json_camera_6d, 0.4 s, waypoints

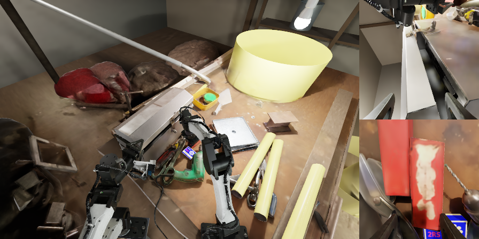R 73 127 954, 11 46 88, 65 63 -42, 55. L -174 123 698, 38 -54 75, -18 75 64, 66. Camera 846, 1 -68 -74
{"right": {"position": [0.073, 0.127, 0.954], "rotation": [0.751, -0.618, 0.233, 0.652, 0.635, -0.415], "gripper": 0.055}, "left": {"position": [-0.174, 0.123, 0.698], "rotation": [0.905, 0.381, -0.187, -0.184, 0.750, 0.636], "gripper": 0.066}}

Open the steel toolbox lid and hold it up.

{"right": {"position": [0.080, 0.146, 0.975], "rotation": [0.744, -0.622, 0.245, 0.659, 0.621, -0.425], "gripper": 0.027}, "left": {"position": [-0.181, 0.118, 0.705], "rotation": [0.930, 0.334, -0.154, -0.159, 0.743, 0.650], "gripper": 0.020}}
